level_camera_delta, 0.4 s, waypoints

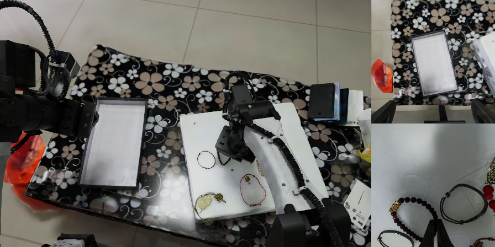R 132 699 256, -2 100 4, 90 3 -43, 5. L -239 489 272, 10 87 48, 97 2 -23, 94. Camera 812, 0 89 45, 100 0 0

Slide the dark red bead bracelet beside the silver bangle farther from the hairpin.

R499491487499500500495 L500500500500500500501
